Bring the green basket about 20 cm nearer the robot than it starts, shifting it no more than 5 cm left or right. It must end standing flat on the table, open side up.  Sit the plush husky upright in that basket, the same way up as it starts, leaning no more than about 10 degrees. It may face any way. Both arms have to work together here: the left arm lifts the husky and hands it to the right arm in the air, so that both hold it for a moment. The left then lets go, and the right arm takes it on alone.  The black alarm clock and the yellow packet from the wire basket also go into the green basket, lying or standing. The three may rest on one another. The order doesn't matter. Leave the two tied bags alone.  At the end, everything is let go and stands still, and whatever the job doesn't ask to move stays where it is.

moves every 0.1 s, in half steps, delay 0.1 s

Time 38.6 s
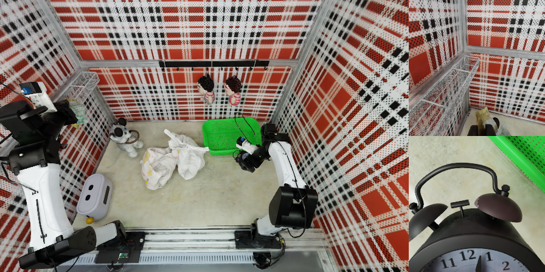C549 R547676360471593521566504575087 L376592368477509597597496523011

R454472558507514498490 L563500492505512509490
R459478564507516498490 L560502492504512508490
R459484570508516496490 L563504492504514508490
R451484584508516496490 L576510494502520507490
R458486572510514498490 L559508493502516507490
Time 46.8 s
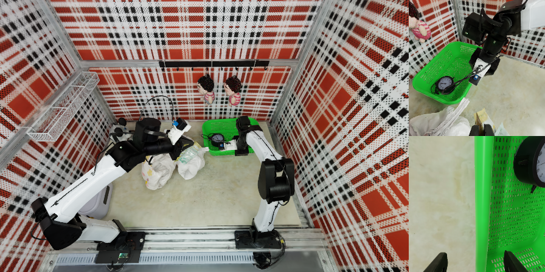C549 R540689386494595530490470595054 L483630352579542544549500413008

R514488508507502495500
R512488507507502495500
R512488507507502495500
R512488507507502495500
R512490507505502497500
R511490506505502497500
R511492506505502497500
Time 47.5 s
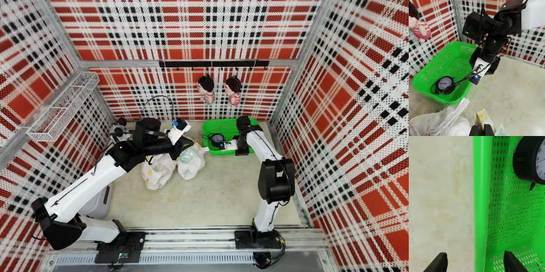C549 R541689386495595531490469594054 L483630352579542544549500413008

R509494505
R507494503
R507496503
R506498502
R506498502
R511512509
R515526517
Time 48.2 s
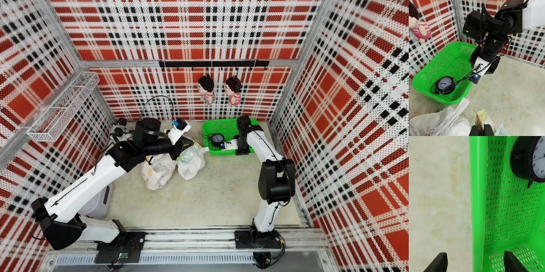C549 R541688387495595532490467594054 L483630352579542544549500413008

R518548525
R521568535
R515574532
R509572527
R503548518498498499460
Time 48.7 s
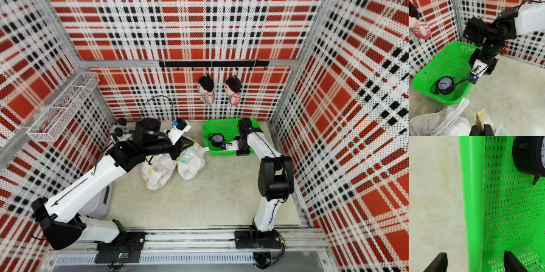C549 R544695390496594533491467594054 L483630352579542544549500413008

R502528514500500500460
R502522510498500499472
R502522507498500499491
R502522507498500499492
R502522507498500499492
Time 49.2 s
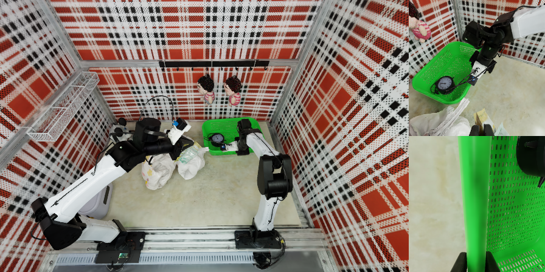C549 R544697391496594534490466594016 L483630352579542544549500413008

R508522491 L519514508499504504492
R511522473497502500490 L538526513498506509492
R514522447 L559544522496508512492
R519520425496504499490 L567556523495508516492
R522518405491506498490 L567558525495506516492
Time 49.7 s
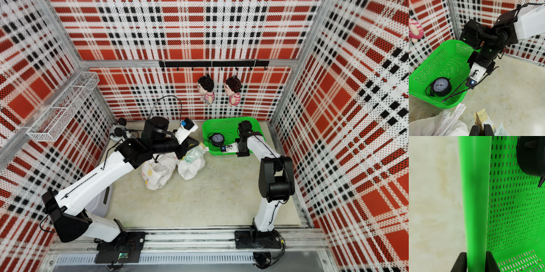C549 R545698388495592538490461592016 L492635354579547539545500410008

R519516415488506498490 L548540520497504513492
R513516416488506498490 L547538522498504512492
R513516413488506498490 L548540523499504514492
R513516398488506498490 L560548528497504516492
R512514412487506500490 L547550522497504516492
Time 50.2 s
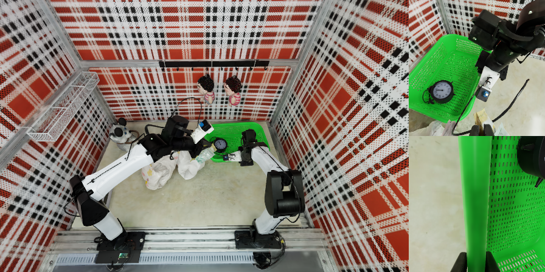C549 R547698374496592539492461592016 L505642359578553534540501408008

R509514412487508500490 L543558519496504517492
R507514411487508500490 L543558519495504519492
R507514398488508498490 L557558522496506517492
R504514411487508500490 L543556517495504516492
R503512413487508500490 L535572510494504521492
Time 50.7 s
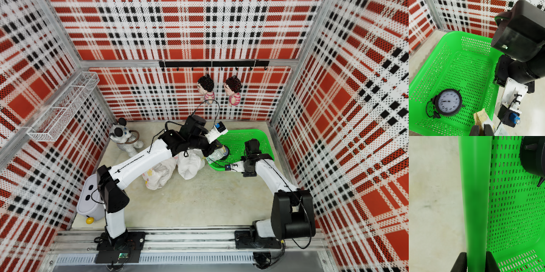C549 R549698359497592538494462592016 L517651363575559528535501406008

R500512413490508500490 L534576509494504521492
R499512402490508500490 L541580510494506521492
R498512413490506500490 L531572507495506519492
R498512432487506500490 L524582502494506521492
R498512448490506500490 L520586501494506521492
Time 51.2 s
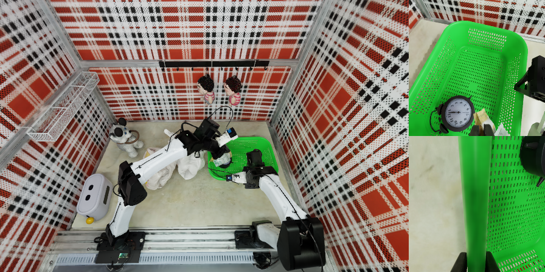C549 R549698346498593538497462593016 L525664364571567523530501405008

R498510452490506500490 L527592501495506519492
R498510455490504500490 L521582499496504517492
R498510465490504500490 L515588497495504516492
R499510476492502501490 L513588500496504515492
R498512480493502499490 L509572505498504512492
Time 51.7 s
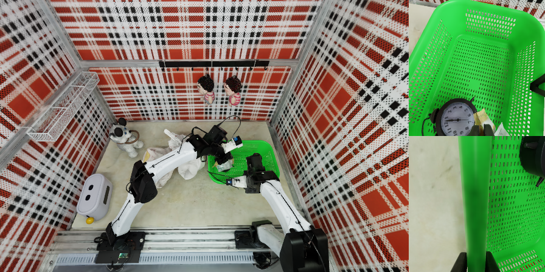C549 R549698342499593537498463593016 L530677364566573517526500403008

R499512482493502499490 L509584505500504510492
R499510482493502499490 L507588503501504506492
R499510482492502501490 L507590503502504504492
R498510483492502501490 L506594502500506503492
R498510483492502501490 L506566502
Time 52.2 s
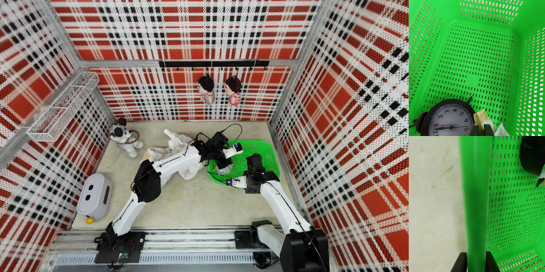C549 R549698341499593537498463593016 L531691364564575516523500403008

R498510483492502501490 L504544501
R499510482492502501533 L500534500500502503540
R498510483492502501533 L496536499498500506540
R498510483493502499524 L493540497497500507530
R498506490 L491540495494500508500
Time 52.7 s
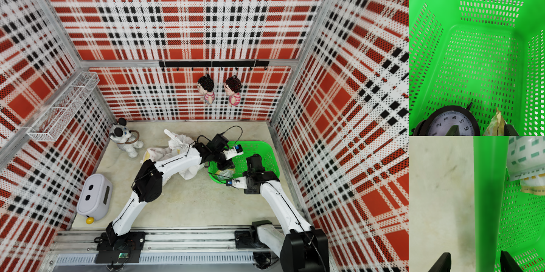C549 R549699340499594535499465594048 L533691365566573516522502403048

R498504493 L491540495494500508500
R498502496 L491540495495500509500
R498502496 L491538495495500509500
L491538495497500507500
R499492494500502503500 L489516494496498505500
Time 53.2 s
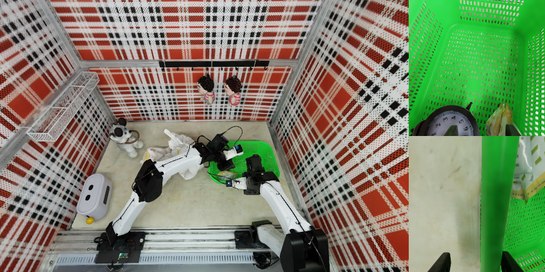C549 R549699340499594534499466594048 L533692365566573516522502402049

R499484494502504510500 L488494493496498502500
R498470493507506516500 L484464487497496497500
R495458493510508523500 L481436485498494496500
R493450492512508527500 L478408485499492492500
R493458497510506523500 L481412485499492492500
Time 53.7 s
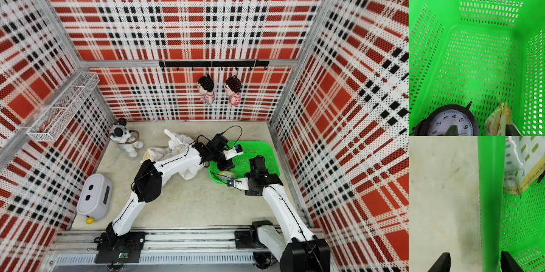C549 R549696338495593537504463593048 L532689365567572517523502403049

R487444500513508531500 L464396481501488486500
R484430500516510538500 L446386477502486481500
R480414502521512545540 L416382474504482475500
R473406502525512548540 L401372480511478468500
R465410502523510552525 L393378481514476463500
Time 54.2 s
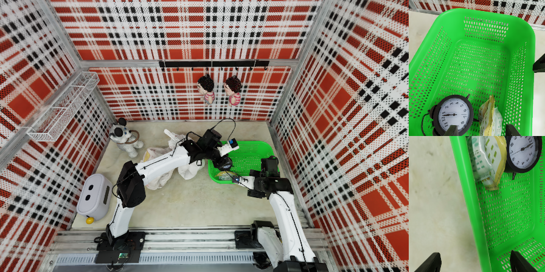C549 R549684336480585548522456587087 L522669357573564522528501404049

R462410506522512553505 L390384494516474461500
R461416510520510549500 L399404501513474464500
R463422511519508543500 L411422506512476469500
R466428511517508539500 L417438505510476475500
R476442511515506530500 L441462507507482482500
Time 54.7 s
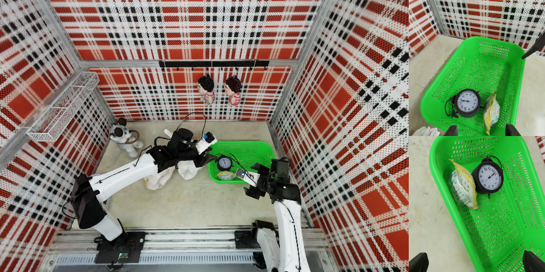C549 R544673336464573558540456580091 L503651354581546536539503408049

R477438512515506530500 L434470509505480484540
R478434515518506532500 L424474511505476484540
R473424517521508535500 L406478509505472484524
R479432517519506528500 L426474510506476487500
R476430514519502528500 L426474512506474487500
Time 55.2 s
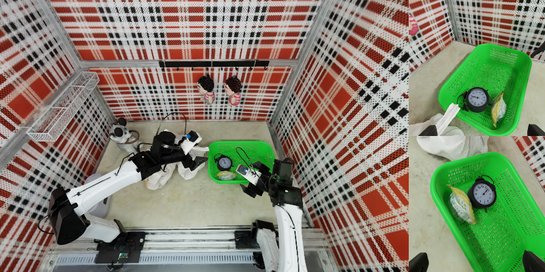C549 R541667337457565563550459576091 L491647354581538545548502412090

R472426513516500531500 L419488517506472487500
R467422512518500535500 L401504518503468490500
R473432512516498528500 L421502516502472491500
R470430509516496528500 L424498518505472491500
R464428507515492530500 L420506520503470493500
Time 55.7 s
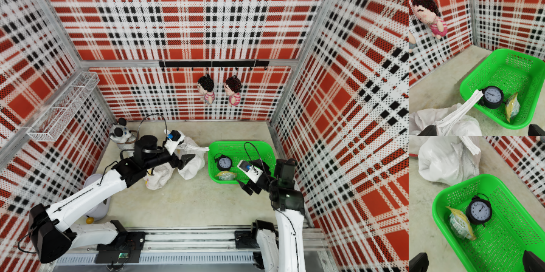C549 R537659337449553567559465573091 L477643355576530558560503420091

R458424505515490535500 L403520525502466494500
R465432505514490527500 L423514520502472494500
R465434502513488528500 L424512521504472495500
R460434499513486528500 L420516520504470495500
R456430498511482532500 L403524525502464494500
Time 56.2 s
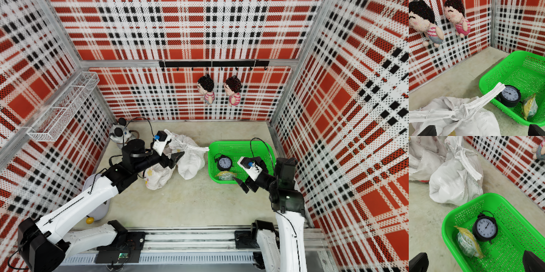C549 R532653337438543566561474575091 L463645359566527570572503430091

R463438498511484524500 L424518518502470494500
R464442497511482524500 L424514518502472494500
R461442494510480526500 L420516520505470494500
R455440492509476527500 L403524522502464494500
R464450494508480522500 L425520514502472494500
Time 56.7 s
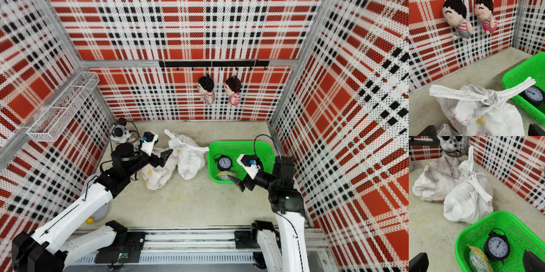C549 R525646335426532560557482580091 L447649363553524581583503444091

R464454494505480522500 L426518515502472494500
R464458494505478522500 L419520517504472495500
R458458492504474524500 L404528521504466495500
R467466494503478518500 L426522512502472494500
R467468494502478520500 L432522512504474495500
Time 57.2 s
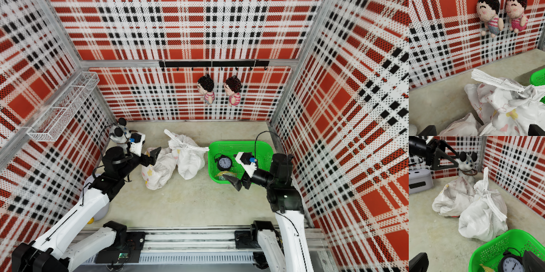C549 R519641334416523550549489587091 L433652366539522589591503459091

R463468491502476520500 L425526514504472495500
R459466487502472522500 L405534519504464495500
R469468491503478518500 L426528512502472494500
R471468492503478518500 L430526513504472495500
R469466491505478519500 L425530514504470495500
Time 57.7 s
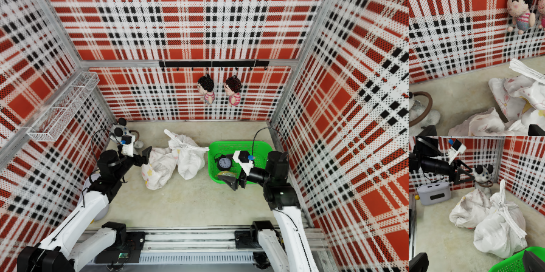C549 R513639332409515539538496592091 L421656369526520594596502473091

R463466488502474522500 L411542518501464496500
R472468490503480518500 L429540515500470497500
R479468494506484515500 L429540515501470496500
R484470495508488512500 L425542514503468497500
R484474495507488511500 L409550517501464496500
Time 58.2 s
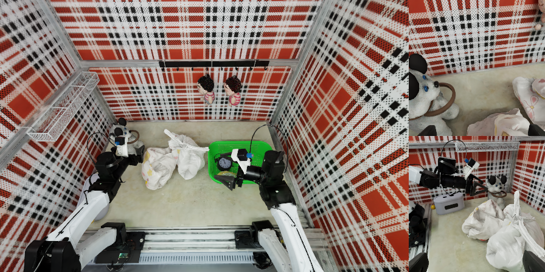C549 R508636331404507528528501596091 L408662373510520597599502489091

R488480496507490508500 L430542511500470497500
R491482498506494505500 L432538512503470497500
R496486499507496503500 L429540512504468498500
R497488497506496502500 L414552518503462497500
R498490499506498502500 L430544511503468497500
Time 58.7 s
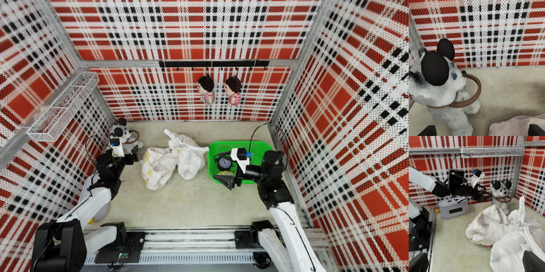C549 R507635330403504525525502597091 L396672378494522597600502506091

R497490500506498502500 L440540514504470498500
R497490500506498502500 L448536514508472499500
R497490500506498502500 L448542517506472499500
R497492500506498502500 L450540511504472498500
R498492499504498501500 L455526508506476499500
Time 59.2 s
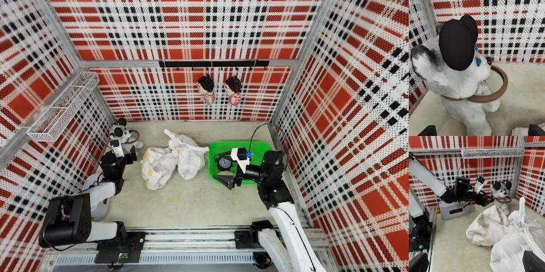C549 R507635330403504525525502597091 L388681383481523595598503518091

R498492499504498501500 L463512501508480499500
R498490499506498499500 L469510501507482498500
R498490499506498499500 L473508502507484498500
R498490499506498502500 L473514502504484498500
R498488499507498501500 L476516501504486498500
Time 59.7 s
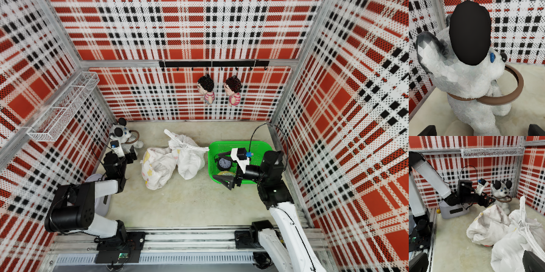C549 R507635330403504525525503597091 L385684385475522595597503525091

R498488499507498501500 L478512502504486498500
R497488500507498501500 L479508504504486498500
R498488499507498501500 L481508505504488498500
R498488499507498501500 L483502502504490498500
R498488499507498501500 L484500497504490498500
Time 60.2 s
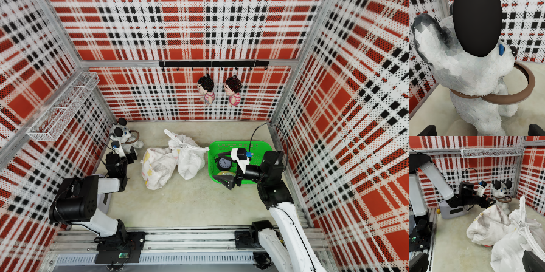C549 R507635330403504525525503597091 L384687386472521594596503528091

R498488499507498501500 L485498496504492498500
R498488499507498501500 L488498496503492497500
R498488499507498501500 L488500496503492497500
R498488499507498501500 L488502496503492497500
R498488499507498501500 L487502494501492498500
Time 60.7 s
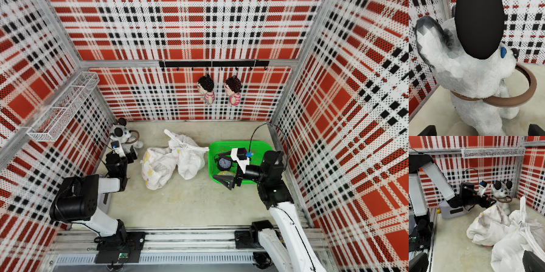C549 R507635330403504524524502597091 L383686387471520594596503528091

R498490499 L487504494501492498500
R500492500 L488504496500492497500
R500492500 L489504494500492497500
R500494500 L489504494500492497500
R500494500 L488506493500492497500
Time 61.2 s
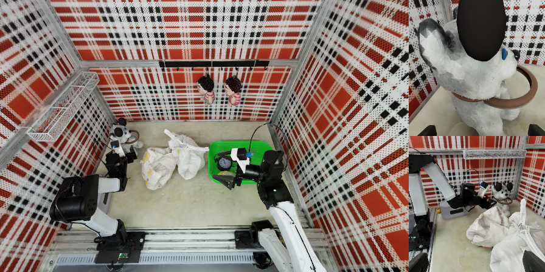C549 R506634330403503524524500597091 L383686387471520594596503529091

R500494500 L488506493500494497500
R500494500 L488506493500494497500
R500494500 L489506494500494497500
R500494500 L492506494500494497500
L492506494500494497500
L489506494500494497500
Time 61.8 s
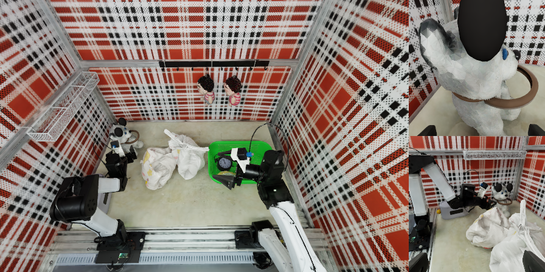C549 R506634330403503523523499597091 L383686387471520594596503529091

L489506494500494497500
L489506494500494497500
L491506495500494497500
L489506494500494497500
L492506494
L492506494
L494506495
L487508510503494500500
L483512525506494502500
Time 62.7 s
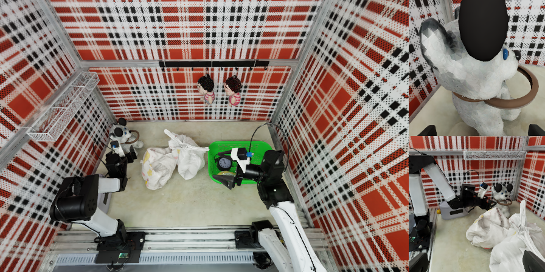C549 R506633330403503523523499597091 L383686387471520594595503530091

L480512538508492506500
L480506538512492507500
L480494535514492508500
L480490528514494508500
L483488517511494509500
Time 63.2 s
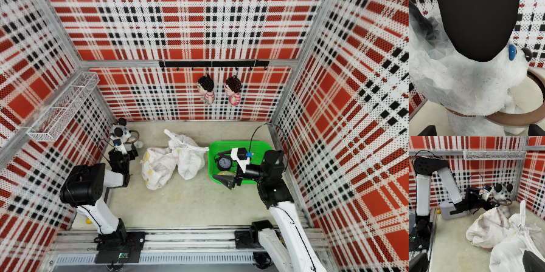C549 R506633330403503523523499597091 L381690395469516594595503531091

L486492512509494508500
L484496510507494508500
L483500512505494507500
L483502512505494507500
L483502512503494505500
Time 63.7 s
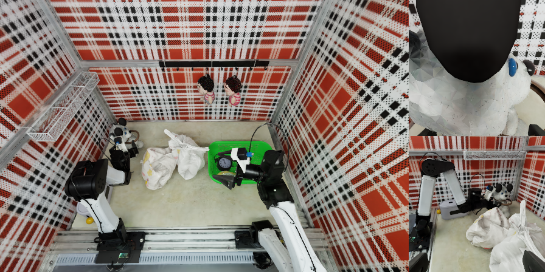C549 R506633330403503523523499597091 L381689399468511594595504531091

L482504506503494505500
L484502500501494506500
L485502496499494504500
L487502494499494504500
L487504494499494502500
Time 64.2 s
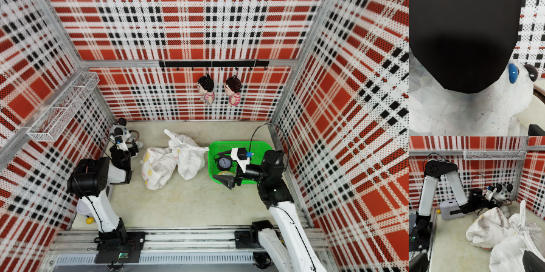C549 R506633330403503523523499597091 L380689400468509594595505532091

L487504494499494502500
L487504494499494502500
L487504494499494502500
L487504494499494502500
L487504494
L488504496
L491504495
L495502496
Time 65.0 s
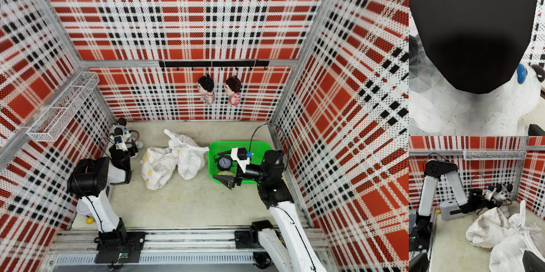C549 R506633330403503523523499597091 L379689400466509594594506534091

L498504499
hold
hold
L500504497
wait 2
L500504497
L500504497
L500504497
L500504497
L500504497
L500504497
L500504497
L498504506
L494506513
L492506522502500501500
L493500528
L494496526
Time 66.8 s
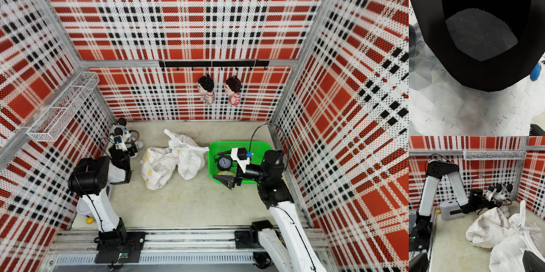C549 R506633330403503523523499597091 L377691402465509593593507535091

L498490522
L497492520
L498494522
L497498523
L501498518
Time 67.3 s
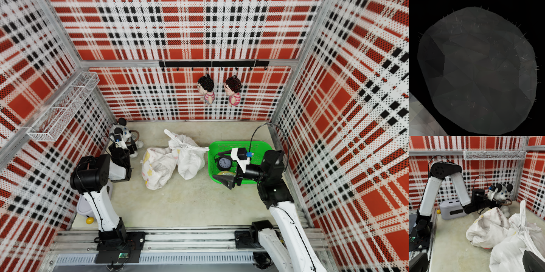C549 R506633330403503523523499597091 L376690405464507593593506536091

L503500512
L504502508
L504502508
L505502507500504500460
L504502508500504500460
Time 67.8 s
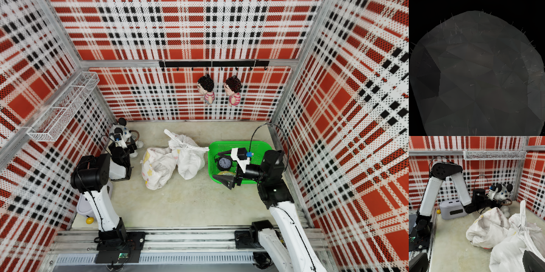C549 R506633330403503523523499597091 L376690406464507593593506536074

L502502507500504500461
L503506505497502500469
L503506505497502500470
L503506505497502500470
L503506505
L503506505
L503506505
L503506505
L503506505
L503506505
L502506504
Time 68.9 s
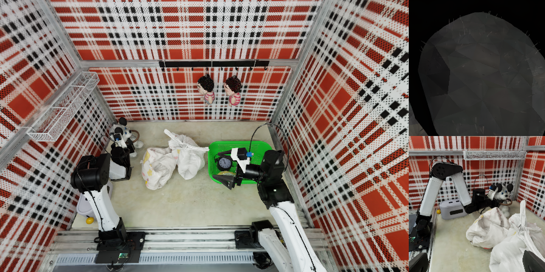C549 R506633330403503523523499597091 L376690406464505593593506535065

L502506504
L503506503
L503506503
L503506503
L502506501
L503506503
L503506503
L502506501
L502508501
L502506501
L502506501
L503508500
L502508501
L502506501
L503506500
L503508500
L503508500
L503508500
L506492499
L508476499498504499490
L518434497498506496490
L528394494499510494490
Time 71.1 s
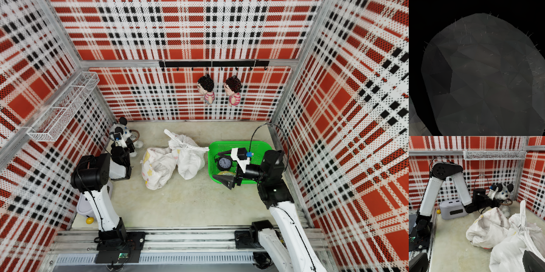C549 R506633330403503523523499597091 L376689406465508593593506535064

L548360488502524494490
L562336483512534494490
L554368490515530494490
L562382486514536496490
L567394480509544495490
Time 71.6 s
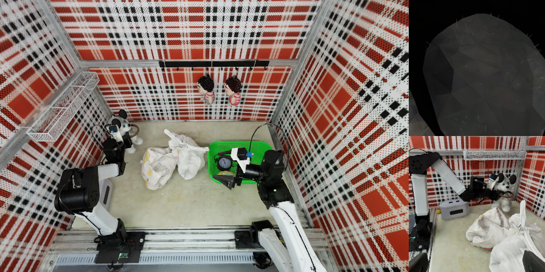C549 R506633330403503523523499597091 L382671403477511597597505522064

L573384466509552495490
L574360459517558495490
L564354452521558496490
L558362447520560498490
L556376440517562498490
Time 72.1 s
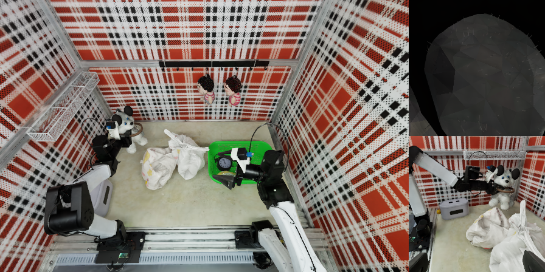C549 R506633330403503523523499597091 L392658396508513599600501492063

L555382434514564498490
L558384428516564500490
L561384424516566500490
L569390417517566501490
L573394412514566501490
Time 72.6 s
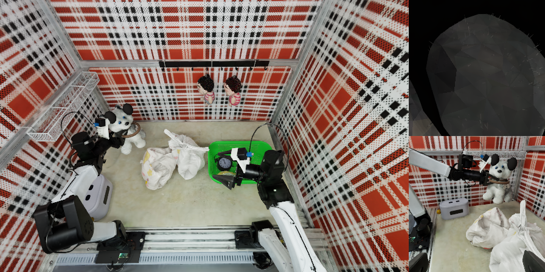C549 R506633330403503523523499597091 L396645386540511591592497460063

L579404407514566501490
L582410404514564501490
L569426420514550501490
L571436418513546500490
L572440417513546500490
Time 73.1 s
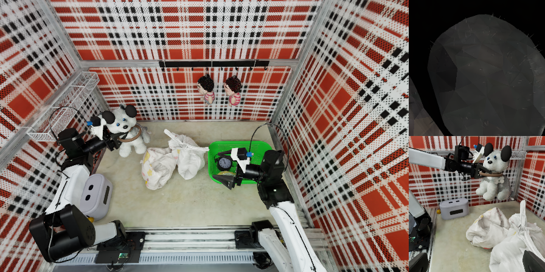C549 R506633330403503523523499597091 L407636375566509574575496434063

L568442421514542501490
L576442418514542501490
L583450415514540501490
L594454411514542501490
L572460427512532502490
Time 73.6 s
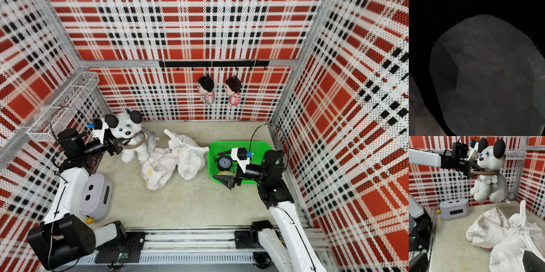C549 R506633330403503523523499597091 L418631364581506559559497419063

L569472430510530500490
L572482432507530498490
L584484427507534498490
L567484436507528498490
L566482440507528498490
